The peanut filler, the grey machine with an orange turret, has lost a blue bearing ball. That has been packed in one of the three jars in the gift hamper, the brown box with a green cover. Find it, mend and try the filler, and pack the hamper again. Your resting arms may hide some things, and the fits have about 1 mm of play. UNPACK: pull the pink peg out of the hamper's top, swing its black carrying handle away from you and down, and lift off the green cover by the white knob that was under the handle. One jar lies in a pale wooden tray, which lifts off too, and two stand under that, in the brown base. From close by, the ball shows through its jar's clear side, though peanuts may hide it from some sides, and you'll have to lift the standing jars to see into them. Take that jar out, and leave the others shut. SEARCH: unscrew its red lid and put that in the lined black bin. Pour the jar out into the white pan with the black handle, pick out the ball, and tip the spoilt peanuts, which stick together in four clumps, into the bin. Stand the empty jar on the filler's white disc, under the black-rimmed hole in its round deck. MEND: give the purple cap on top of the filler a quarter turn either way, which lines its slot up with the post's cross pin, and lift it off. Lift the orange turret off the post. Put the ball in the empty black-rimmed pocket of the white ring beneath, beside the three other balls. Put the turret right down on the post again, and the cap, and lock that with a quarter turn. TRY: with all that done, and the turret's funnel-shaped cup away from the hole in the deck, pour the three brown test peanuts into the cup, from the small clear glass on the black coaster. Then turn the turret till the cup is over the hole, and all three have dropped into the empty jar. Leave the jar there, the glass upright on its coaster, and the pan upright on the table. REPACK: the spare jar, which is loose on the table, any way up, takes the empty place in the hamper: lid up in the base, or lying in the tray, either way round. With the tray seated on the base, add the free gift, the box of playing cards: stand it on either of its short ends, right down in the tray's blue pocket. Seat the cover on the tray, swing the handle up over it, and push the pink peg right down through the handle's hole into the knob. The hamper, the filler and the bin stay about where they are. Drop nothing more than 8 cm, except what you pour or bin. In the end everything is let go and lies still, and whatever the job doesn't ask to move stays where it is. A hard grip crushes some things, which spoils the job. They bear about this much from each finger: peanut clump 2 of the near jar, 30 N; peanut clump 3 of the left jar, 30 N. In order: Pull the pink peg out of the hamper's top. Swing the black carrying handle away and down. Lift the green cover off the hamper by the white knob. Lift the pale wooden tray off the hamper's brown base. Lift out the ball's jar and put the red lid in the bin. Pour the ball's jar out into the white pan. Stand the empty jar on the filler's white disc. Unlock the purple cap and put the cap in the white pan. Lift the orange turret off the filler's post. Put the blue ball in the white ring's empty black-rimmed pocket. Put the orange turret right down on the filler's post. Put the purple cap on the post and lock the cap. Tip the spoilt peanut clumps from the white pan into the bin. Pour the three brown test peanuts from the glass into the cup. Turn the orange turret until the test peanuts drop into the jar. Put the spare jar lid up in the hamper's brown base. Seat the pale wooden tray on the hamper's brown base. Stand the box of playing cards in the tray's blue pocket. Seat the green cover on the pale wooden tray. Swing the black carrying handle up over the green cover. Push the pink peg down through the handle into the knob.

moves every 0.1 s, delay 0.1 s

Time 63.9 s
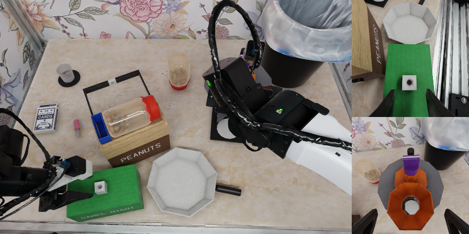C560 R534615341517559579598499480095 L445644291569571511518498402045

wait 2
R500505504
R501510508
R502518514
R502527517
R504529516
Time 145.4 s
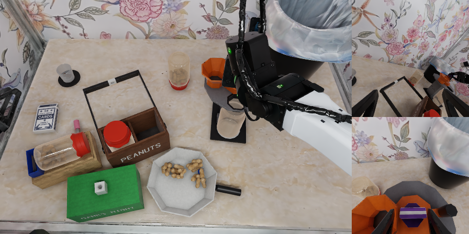C560 R538616361511553584599500487048 L403612336554492584568445451092

R502496504
R502496504
R502497504502500499495
R502497504502500499495
R502497503502500499490
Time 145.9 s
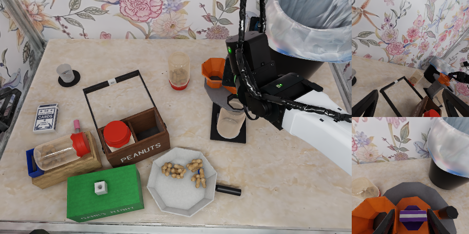C560 R538615362511552585599500487045 L403612336554492584568445451092

R501499502501500499490
R501500501500500500490
R501501500500500500490
R501501500500500500490
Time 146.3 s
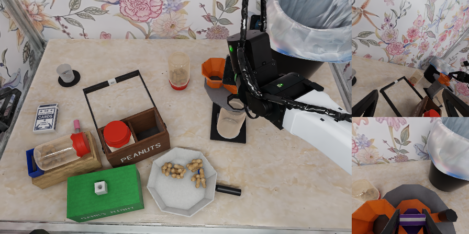C560 R538615362511551585599500487028 L403612336554492584568445451092

R500501499500500500490
R499501499500500500495
R499501499500500500495
R499501499500500500495
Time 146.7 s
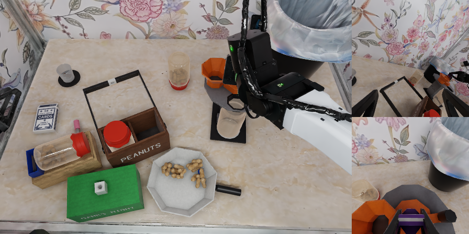C560 R538615362511551585599500487028 L403612336554492584568445451092

R500501499500500500505
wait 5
R500501499500498500500
R500501499500495500500
R499501499500489500500
R499501500499484500500
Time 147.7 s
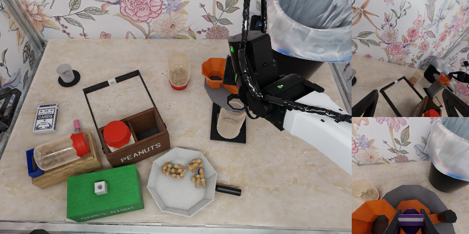C560 R538615362509549586599500489028 L403612336554492584568445451092

R498501500499478499500
R497501500499475499500
R497501500499472498500
R497501500499471498500
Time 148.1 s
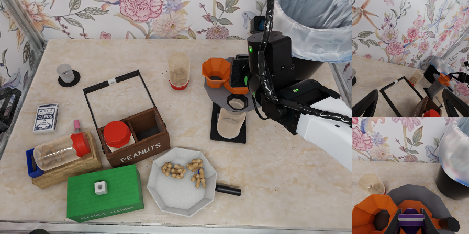C560 R538615362493550586600501508028 L403612336554492584568445451092

R497501500500470498500
R496501499500470498500
R496501499501470498500
R496501499501470498500
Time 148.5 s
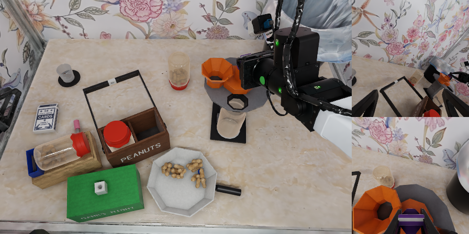C560 R538615362470551581594501535028 L403612336554492584568445451092

R495501499501470498500
R495501499500469498500
R495501499500470498500
R496501498500470498500
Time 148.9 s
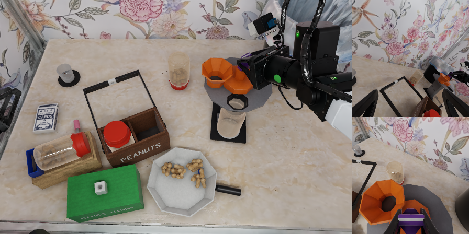C560 R537615362448550570580500559028 L403612336554492584568445451092

R496501498500470498500
R496501498500470498500
R496501498500470499500
R497501497501470499500
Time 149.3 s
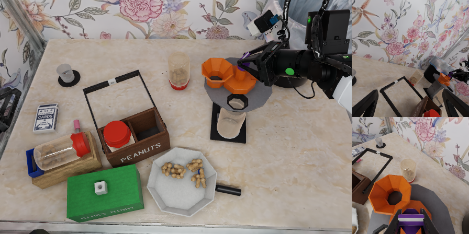C560 R537615361430552549558501582028 L403612336554492584568445451092

R497501497502470499500
R497501497503470499500
R498502496503472500500
R498502495503474500500
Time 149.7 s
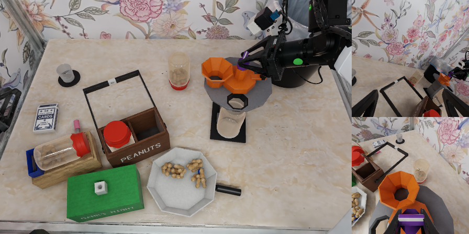C560 R536615361420552530536502593028 L403612336554492584568445451092

R499501495503479501500
R500502494502484501500
R500502495502489501500
R500501496500493502500
